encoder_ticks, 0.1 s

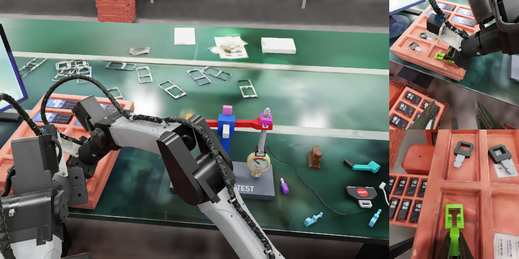R joints 54 141 120 -32 -27 -31, 299 338 84, -5 70 -71, 100 7 -1, 10. L joints 20 20 42 -60 0 0, 156 257 218, 74 27 -61, 35 -94 0, 50. Camera -262 -45 730, 76 8 -64, 10 -99 0
2659,3655,3412,1689,1740,1700,10,2270,2274,2525,1364,2045,2045,50

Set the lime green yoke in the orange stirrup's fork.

2650,3616,3429,1645,1738,1698,0,2270,2274,2525,1364,2045,2045,50
